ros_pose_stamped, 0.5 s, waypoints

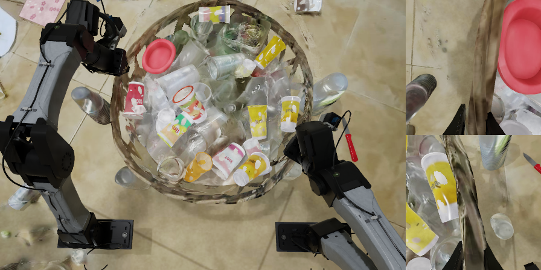R 254 -259 297, 51 -5 -86, -46 -86 -22, 22. L 463 235 317, 19 -27 -94, -24 -94 23, 21. Camera 86 -9 1085, 23 2 -97, 1 -100 -2
right_pose: {position: {x: 0.2536, y: -0.2586, z: 0.2970}, orientation: {x: -0.928, y: 0.262, z: -0.262, w: 0.045}}
right_gripper: {position: 0.0219}
left_pose: {position: {x: 0.4625, y: 0.2347, z: 0.3166}, orientation: {x: 0.980, y: -0.107, z: 0.109, w: 0.127}}
left_gripper: {position: 0.0210}

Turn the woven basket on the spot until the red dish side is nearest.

right_pose: {position: {x: 0.2529, y: -0.2595, z: 0.2952}, orientation: {x: -0.928, y: 0.264, z: -0.260, w: 0.041}}
right_gripper: {position: 0.0000}
left_pose: {position: {x: 0.4565, y: 0.2294, z: 0.3087}, orientation: {x: 0.982, y: -0.103, z: 0.098, w: 0.128}}
left_gripper: {position: 0.0000}
